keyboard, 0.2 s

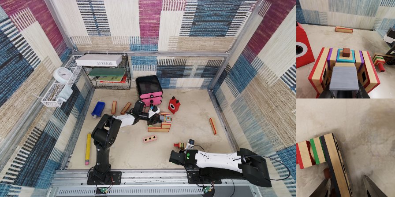R 256 895 233, 20 87 46, 92 -1 -40, 53. L 92 797 449, 96 27 -5, -2 -11 -99, 31. Camera 911, 1 78 63, 100 -1 0

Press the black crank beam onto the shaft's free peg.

L> x31
